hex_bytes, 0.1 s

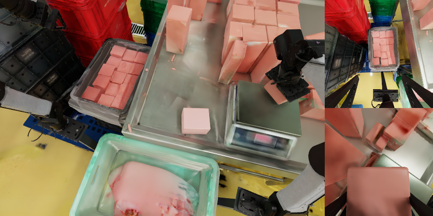R 442 549 339, 46 88 14, 37 -5 -93, 84. L -391 428 537, 16 88 46, 94 1 -35, 95. Camera 705, 0 90 43, 100 0 0

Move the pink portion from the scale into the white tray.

8068007FB80080080027D800800800800800800000
